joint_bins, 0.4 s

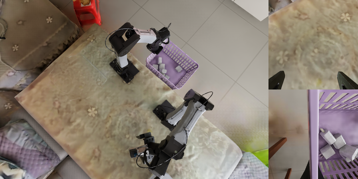R joints 170 91 47 -35 3 -16, -281 -172 11, -17 8 -98, -10 99 10, 4. L joints 13 57 59 -65 28 41, 231 201 205, 49 -37 -79, -58 -82 3, 92. Camera 128 47 987, -10 -11 -99, -74 67 0

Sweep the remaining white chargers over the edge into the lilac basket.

129 115 160 81 129 128 0 128 128 128 128 127 127 255
